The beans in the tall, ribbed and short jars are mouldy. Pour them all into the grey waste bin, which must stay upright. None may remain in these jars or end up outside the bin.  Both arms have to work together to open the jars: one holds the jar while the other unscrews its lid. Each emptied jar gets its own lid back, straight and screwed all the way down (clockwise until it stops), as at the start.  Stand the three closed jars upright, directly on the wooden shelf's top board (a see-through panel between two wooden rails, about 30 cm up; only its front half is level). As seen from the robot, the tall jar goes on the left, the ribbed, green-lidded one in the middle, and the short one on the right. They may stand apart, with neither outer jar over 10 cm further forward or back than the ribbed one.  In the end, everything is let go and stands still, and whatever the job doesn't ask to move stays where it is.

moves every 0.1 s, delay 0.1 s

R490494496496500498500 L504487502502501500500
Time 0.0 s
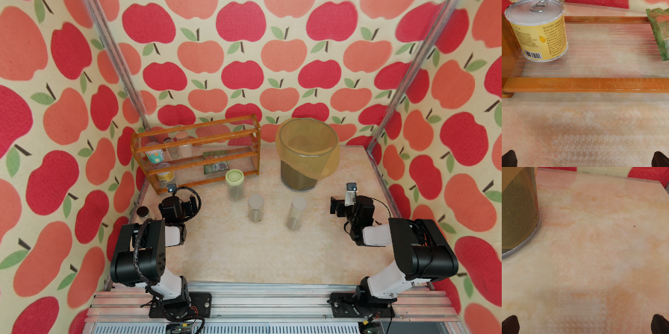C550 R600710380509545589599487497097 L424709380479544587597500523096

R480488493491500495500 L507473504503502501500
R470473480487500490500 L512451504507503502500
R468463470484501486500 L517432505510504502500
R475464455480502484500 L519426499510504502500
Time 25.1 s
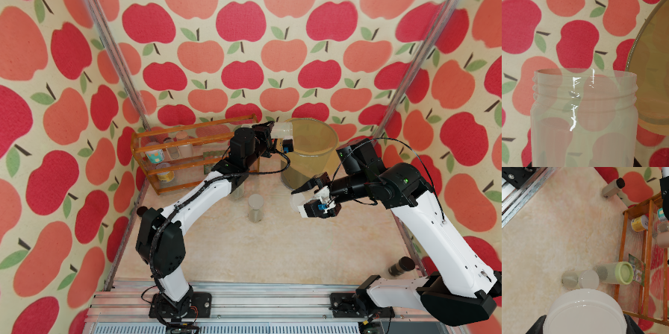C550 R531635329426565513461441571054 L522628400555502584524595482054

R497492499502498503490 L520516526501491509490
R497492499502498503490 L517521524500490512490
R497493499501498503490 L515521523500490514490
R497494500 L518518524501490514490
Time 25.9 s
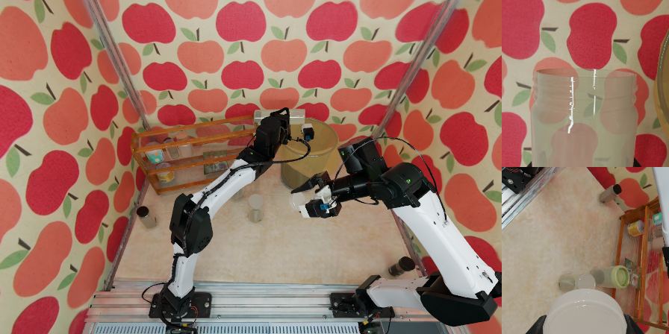C550 R531633328424563513461440570054 L533624413540498592512599497054

R499500502 L511527511497495517490
R499500502 L511530509497495521490
R499500502 L511532509497495525490
R499500502 L509531508496496521490
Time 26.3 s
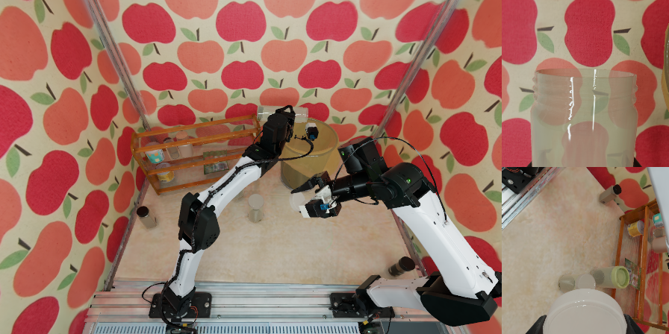C550 R531633328424563512461440570054 L535623415535500594499600500054

R499500502 L509533507496496524490
L507534506495496527490
L507533505496496531490
L507534504496497533490
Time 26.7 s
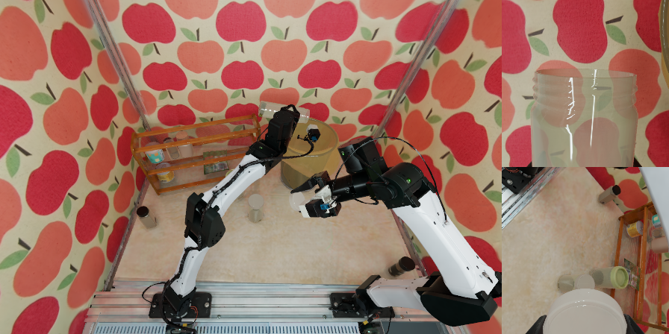C550 R531633328423563513461439569054 L536623416531504595481598502054

L506536502495497534490
L506537502495497535490
L505537503494498527490
L505537503493499520490
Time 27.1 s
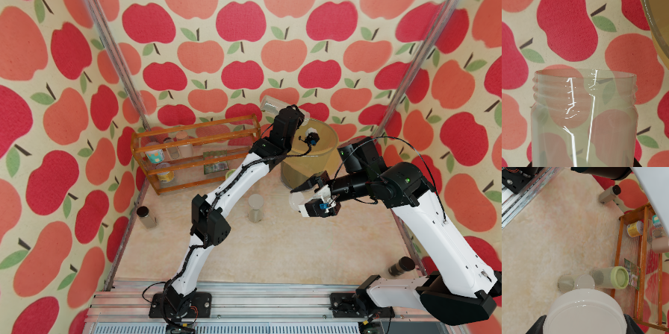C550 R530633329423563512461440570054 L536623416526509596457590503054

L505536504493499514490
L505533505494500510490
L506530504495500507490
L507530504495500506490
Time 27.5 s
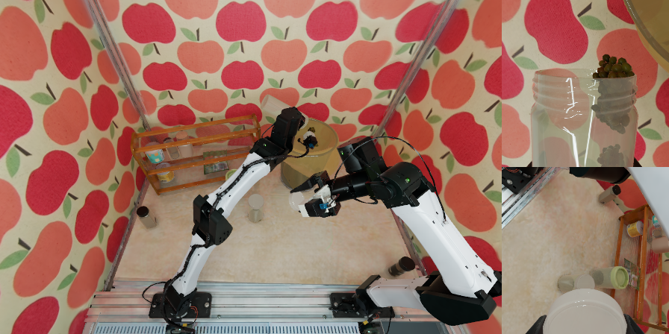C550 R530633329423563512461439570054 L536625415524512596449586502054

L507530504494500506490
L507529504494500505490
L507529504494500505490
L507529504494500505490
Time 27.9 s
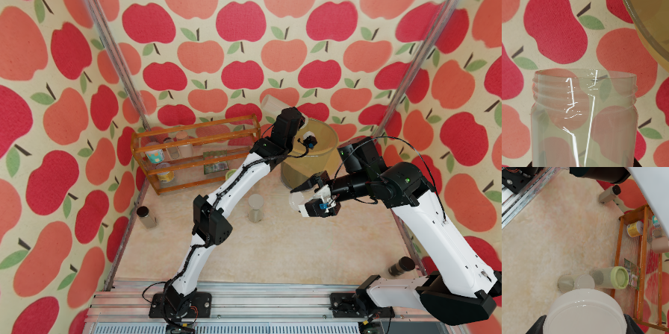C550 R530633329423563512461439570054 L536625415524512596449586502054

L507530504494500505490
L507531505494500505490
L507531505494500505490
L508531504494500505490
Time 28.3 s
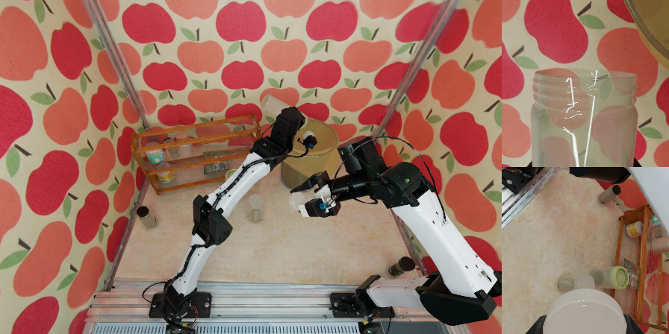C550 R530633329423563512461439570054 L536625415524512596449586502054

L508531504494500505490
L507531505494500505490
L508531504494500505490
L508531504494501505490
L508531504494500505490
L508531504494501505490
L508531504494501505490
L508531504494501505490
L508531504494501505490
L508531504494501505490
L508529504495501505490
L507525504495500504490
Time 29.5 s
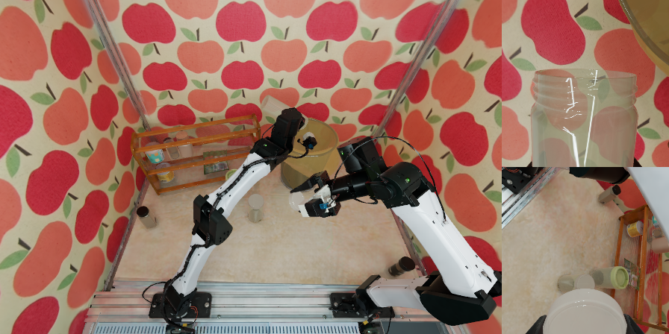C550 R530633329423563512461439570054 L536627416523513596447585501054

L505517502497500503490
L502508500
hold
L499498499
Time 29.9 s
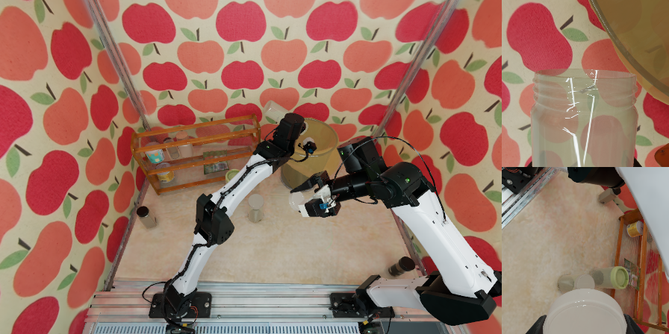C550 R530633329423563512461439570054 L538633417523518596444583498054

L499496499
L499495499
L499495499500500495490
L499494500500501490490
L498494500499501482490
L497490500500501476490
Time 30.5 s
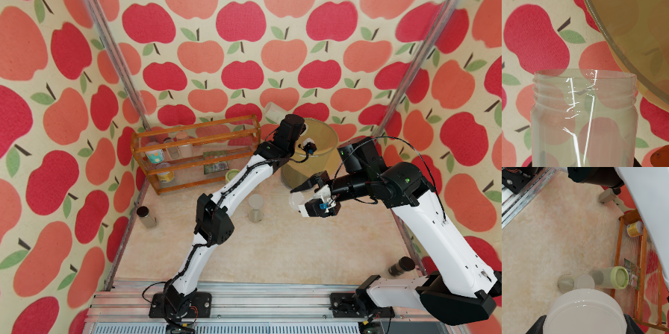C550 R530633329423563512461439570054 L538636417523519595446584496054

L495478497501502470490
L491462496504502465490
L486452495505502462490
L484451495505502462490
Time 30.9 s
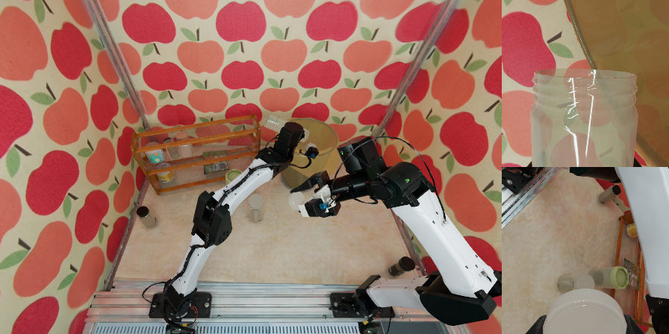C550 R530633329423563512461439570054 L540644417528521594462592491054

L482455492503503463490
L481460489501505464490
L476465481499508465490
L471466475498510466490
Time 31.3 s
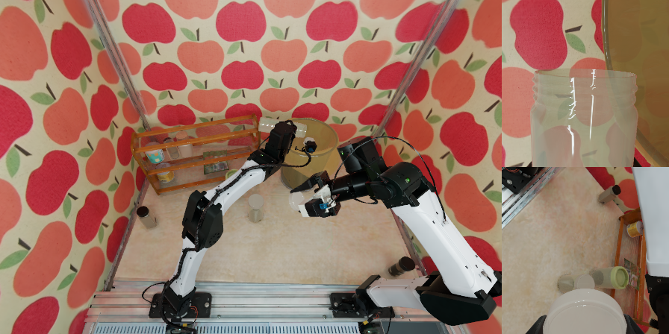C550 R530633329423563512461439570054 L536641416534515593489599488054

L468467468497512471490
L468467465497513474490
L472469465498513478490
L475476463497512482490
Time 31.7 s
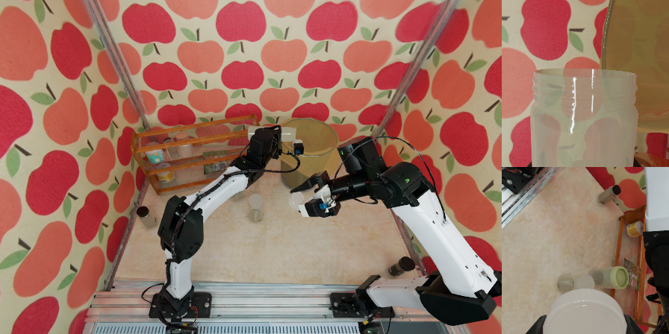C550 R530633329423563512461439570054 L525641406546514588510597479054

L477484462497512486490
L477490460496513488490
L483487470498510490490
L485487470498509490490
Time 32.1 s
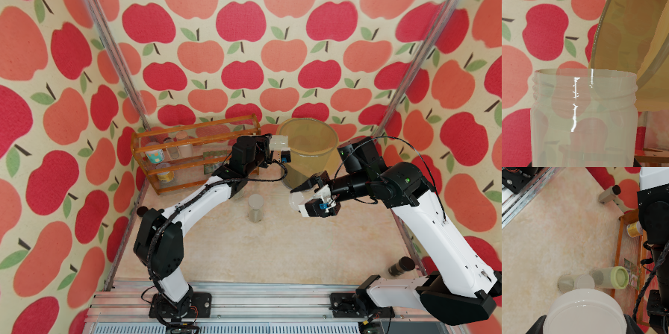C550 R530633329423563512461439570054 L518643397554517583515594471054

L485490466498509490490
L481498459496510490490
L484491469498507491490
L487488469498507490490
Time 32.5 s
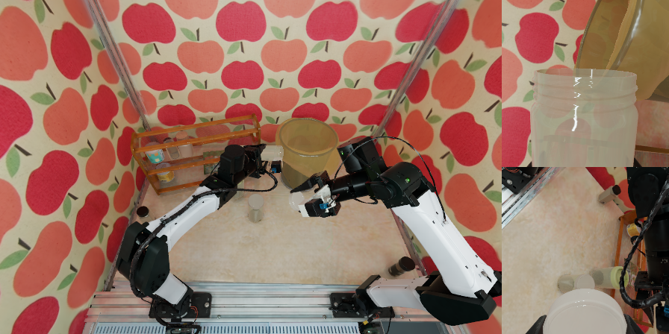C550 R530633329423563512461439570054 L513646387561519577518592464054

L489491465498507489490
L486499457495508488490
L489494468497506489490
R499501509 L493489468498505486490
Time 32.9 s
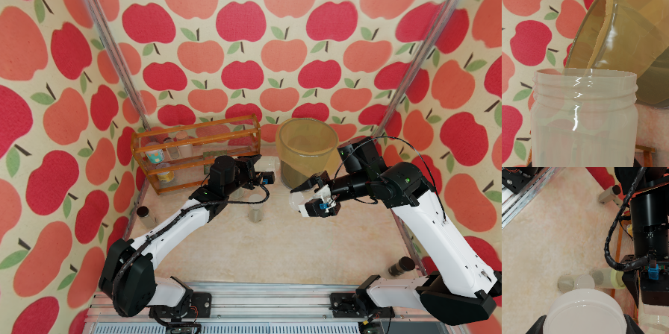C550 R530633329423563512461440570054 L510649376566519572521588457054

R498501517 L495490465497505484490
R498501522501500500490 L495495459496505483490
R495508520503500501490 L498497457495504481490
R492511514505500503490 L501499460496503480490
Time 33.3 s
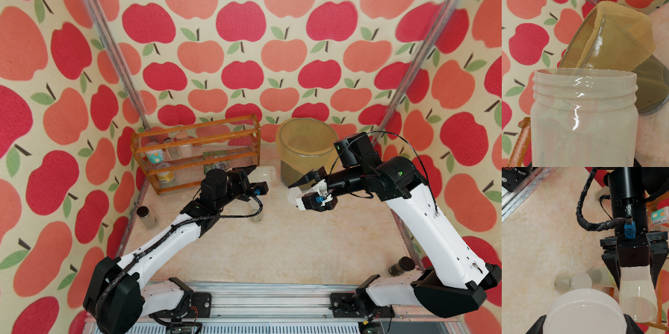C550 R529634333424563513462440571054 L507652366570516569529583452054

R490513511506500504490 L501503465496502481490
R491508508505501504490 L499498477497500484490
R491504506506501504490 L498495485499498486490
R491503503506501504490 L497493490500497487490
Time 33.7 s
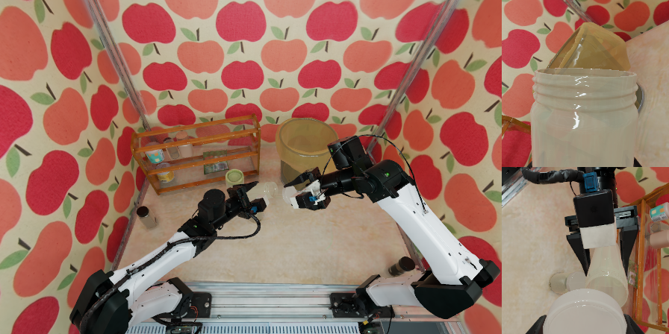C550 R527639337422561514464438570054 L509657355575511565537575445054

R493505502505502503490 L496497490500497489490
R495505504505502502490 L496496492500497490490
R496504505505503502490 L496493494501498491490
R497505505504503501490 L496491495501498492490
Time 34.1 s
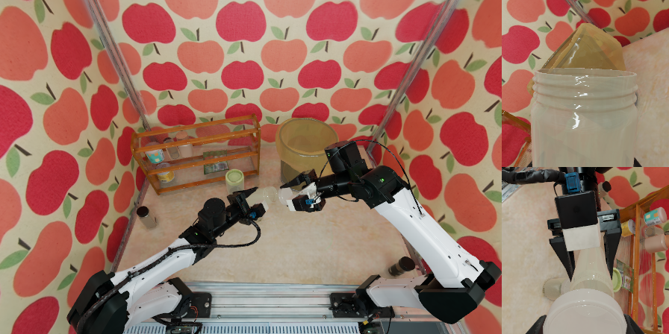C550 R524640337420558516466435568054 L509661352575509566542571443054

R498505503504503501490 L496492495501498492490
R498504503504502501490 L497493493501498493490
R498504503504502500490 L497495493501499493490
R499503503503502500490 L497492495502499494490
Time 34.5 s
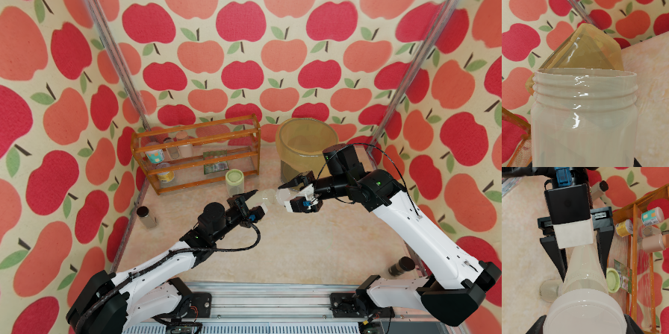C550 R523642338419557517468434567054 L509663350574507566545569442054

R500502502503502500490 L496490498502498494490
R501503502502502499490 L497487499503498495490
R502502501502502499490 L497488498502499495490
R502502500502502499490 L497489498502499496490
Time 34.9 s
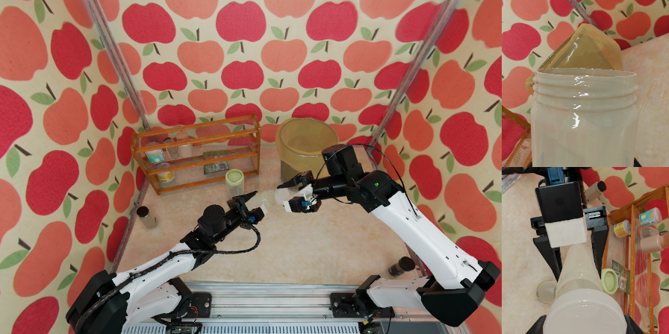C550 R522642338419556518468433567054 L509663350574506567546568443054

R502502500502502499490 L497490498502499496490
R502502500502502499490 L497490498502499496490
R502502500502502499490 L497490498502499496490
R502502500502502499490 L497490498502499496490
R502502501 L497490498502499496490
R502501501 L497490498502499496490
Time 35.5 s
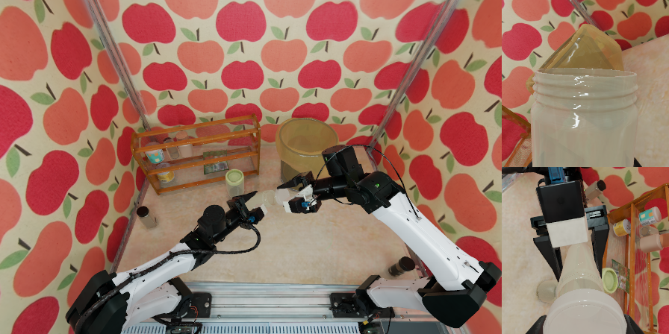C550 R523642338419556519469432567054 L509663350574506567546568443054

R502502501 L497490498502500496490
R502502501 L497490498502500496490
R502502501 L498491499502500497490
R502502501 L498493499
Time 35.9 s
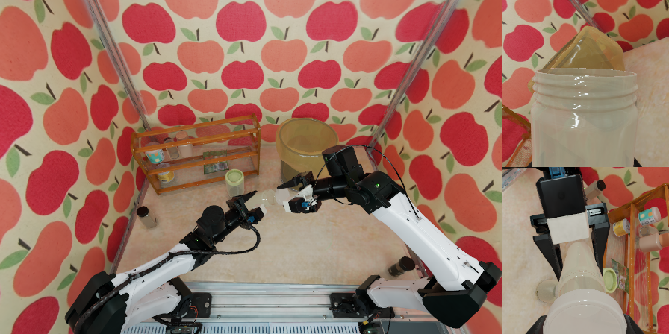C550 R523642338419556519469432567054 L509662349574505567547568443054

R502501501 L498494499
L498494499
L498494499
L498494499
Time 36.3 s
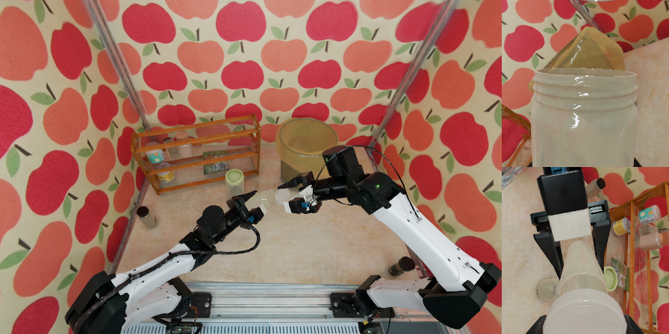C550 R523643338420556520469432567054 L508662349574504567547568444054

L498495499
L499497500
hold
hold
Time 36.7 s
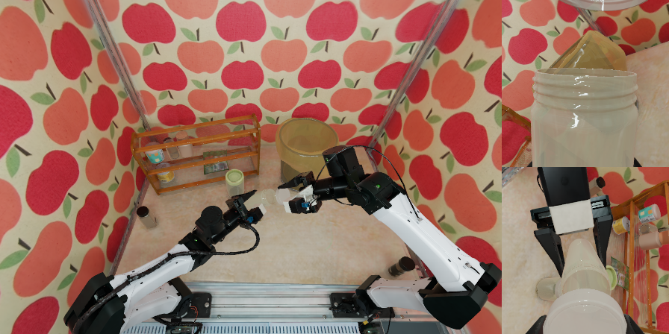C550 R523642339420556520469432566054 L508660349574502567548568445054

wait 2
R495509499504502504490
R490517499508504508490
R487517501508504508490
R485504509508504508490
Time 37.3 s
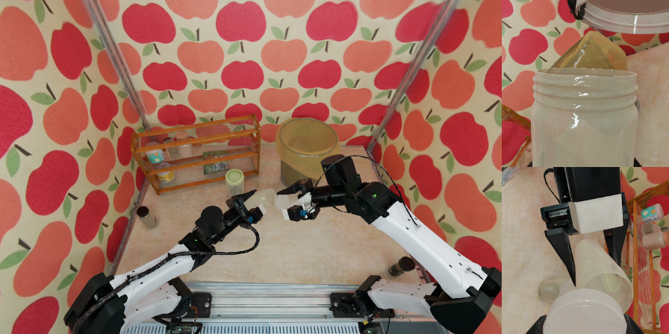C550 R522649336419555522470430565054 L508660349574502567549567445054

R485494516507504507490
R487497515504503505490
R488498514502502503490
R488500515
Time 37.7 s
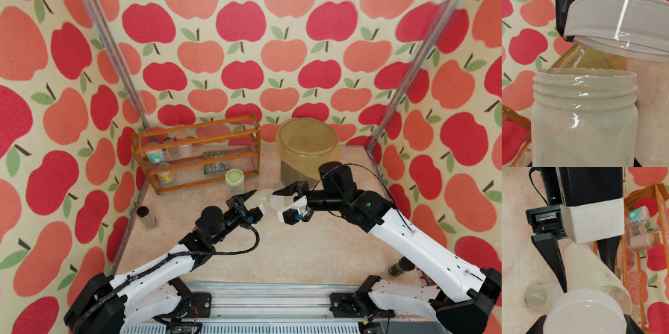C550 R519649338417548527476425561054 L508660349574502567549567445054

R488499515499500499490
R489494514
R490492512497499498490 L501498500
R493495509494499496490 L501498500
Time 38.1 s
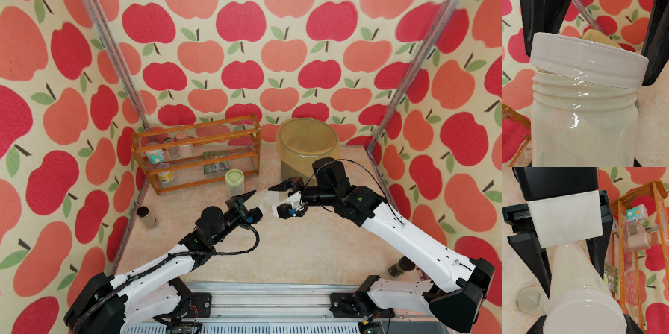C550 R516649342417549527476425562054 L508661349574502568549567444054

R494496508491498494490
R495499505489497492490 L502500498
R495503502488497492490 L503501498
R496505500488497493490 L503502497
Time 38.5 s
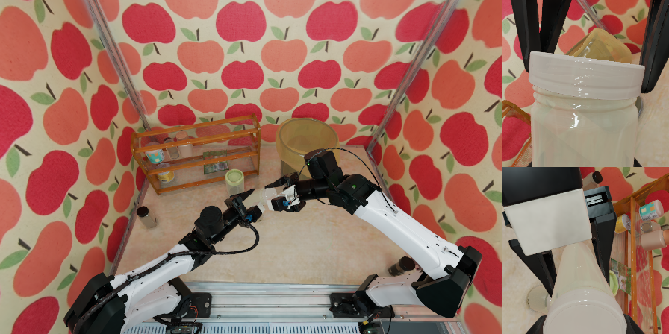C550 R514649344421557521470434569054 L507660350572501569551567446054

R497506499489499496490 L503502497
R497508497489501499490 L503502497
R498507497489504502490 L503501497
R498507497488507504490 L503501497
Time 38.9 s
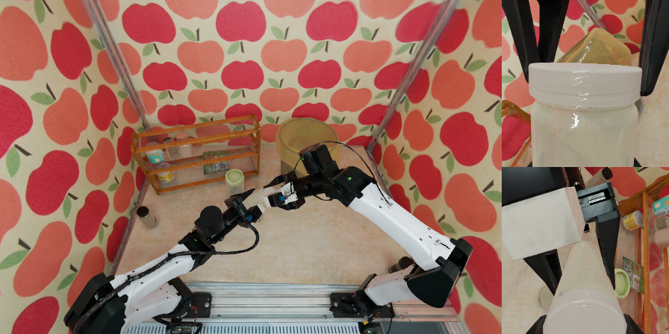C550 R513650344423562517469440574054 L507660350572501569551567446054

R498507498491505503490 L503500497
R498504498494503503490 L503498497
R498503499496501502490 L502496498
R498503499496500501490 L502496498
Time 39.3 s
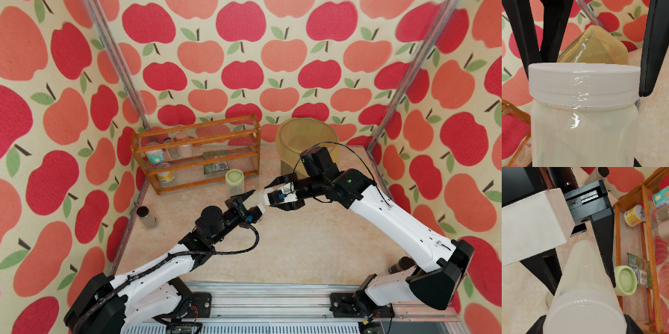C550 R514651344423561518475444579054 L507661350573503569550567444054

R498502499497500501490 L502496498
R498502499 L502496498
R498502499 L502496498
R498502499 L502496498
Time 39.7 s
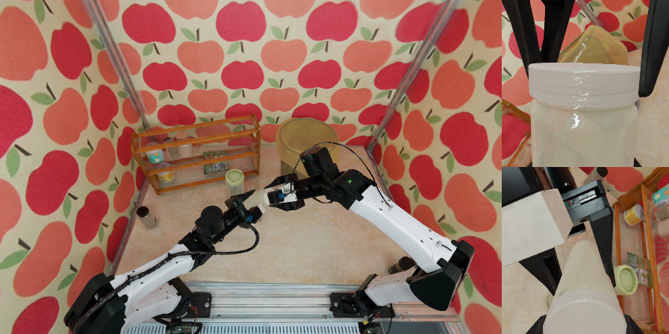C550 R514651344423561518476445580054 L507661350573503569550567444054

R498502499 L502496498
R498502499 L502496498
R498502499 L502496498
R498502499 L502496498
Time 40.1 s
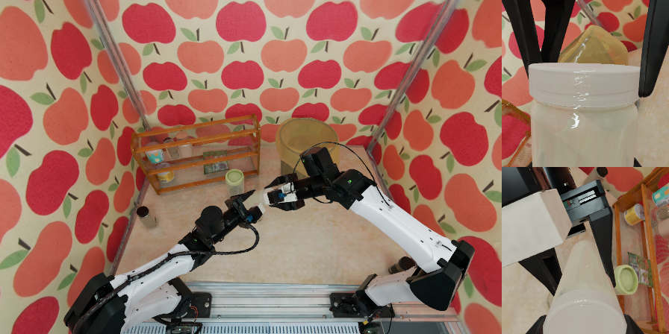C550 R514651344423561518476446580054 L507661350573503569550567444054

R498502499 L502496498
R498502499 L502496498
R498502499 L502496498
R498502499 L502496498
R498502499 L502496498
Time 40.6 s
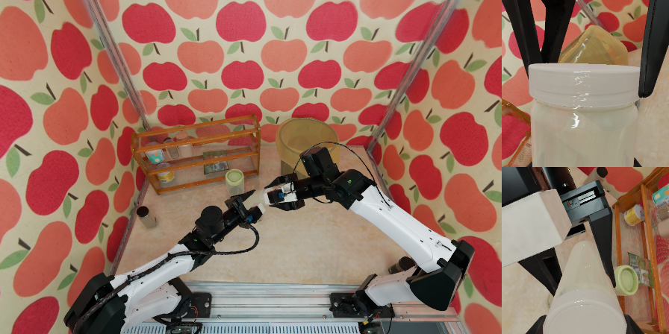C550 R514651344422560518476446581054 L507661350573503569550567444054

R498502499 L502496499
R498502500495503501490 L502496498
R498501501491507503490 L502496499
R498501501489510504490 L502496499
R498501501488512505490 L502496499
R498499500489512505490 L502494498
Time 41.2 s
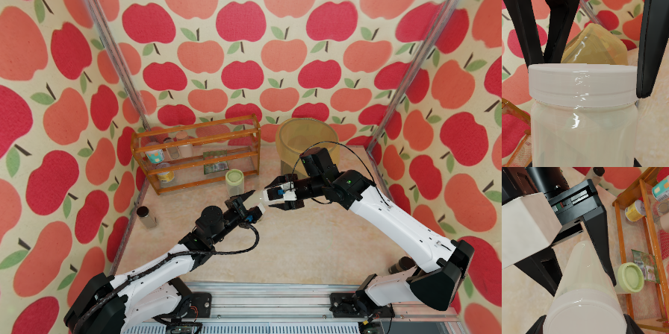C550 R513652344422560518483452586054 L507662350572504569549567444054

R499499500489513505490 L502494498
R499498500489513505490 L503493498
R498499500489513504490 L503493498
R499498500489514504490 L503493498
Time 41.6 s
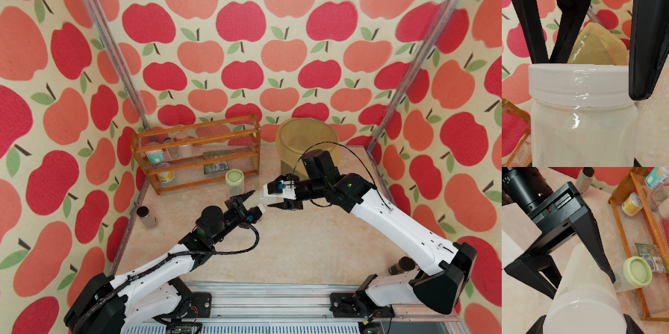C550 R513652344421558520495462592054 L507662350572505569549567444054

R499498500490514504490 L502493498
R500497500488516505490 L502493498
R501496499486518506490 L503493498
R502495498484520506490 L503493498
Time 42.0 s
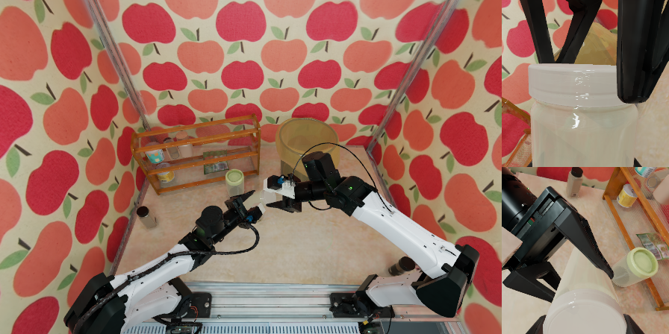C550 R513652344421557523510474596054 L507662350572505569549567444054

R503494498483521507490 L503493498502501498490
R504493498482521507490 L502493498
R504492498482522508490 L502493499
R504491498483522508490 L501493500
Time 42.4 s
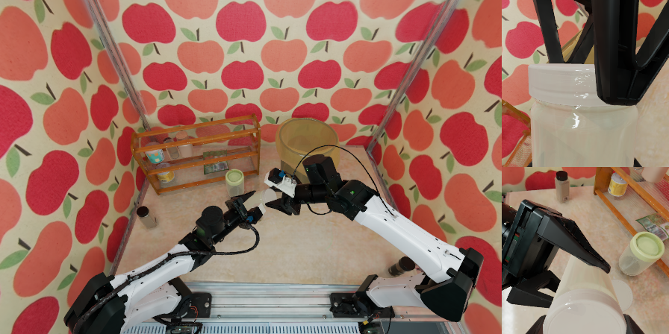C550 R514652343422556528529492595054 L507662349573505568549567443054

R505491499483522508490 L501493500
R504491499483522508490 L500493500
R504491499483523508490 L500494501
R504492499483523508490 L500494501
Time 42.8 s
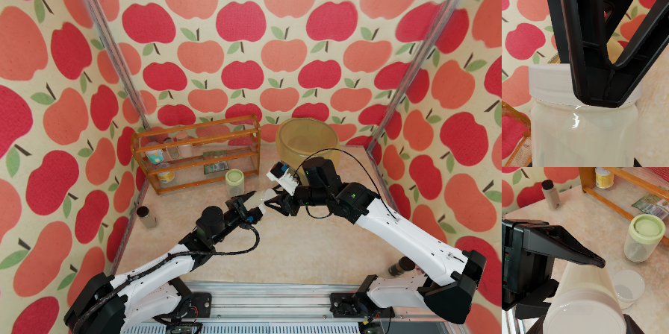C550 R514651343425557533547511588054 L508662349573504568549567443054

R504492499483523509490 L500494501
R504492499485520508490 L500494501
R504492499488517506490 L500494501
R504492499491514505490 L500495501
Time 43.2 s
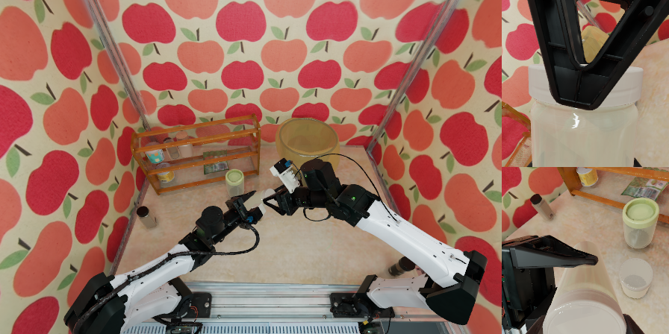C550 R514651343428558538562529573054 L508662349573504568549567443054

R504492499493512504490 L500494501
R504492499493511503490 L500495501
R504492499494511503490 L500495501
R504492499494510503490 L500494501
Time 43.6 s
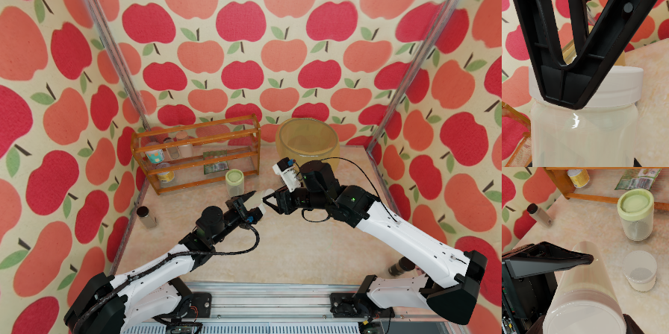C550 R514651343429559540567538564054 L508662349573504568548567443054

R500500500500500500490 L499494501
R500500500500500500490 L498493502502498499490
L498492503503498499490
L498492503503498499490
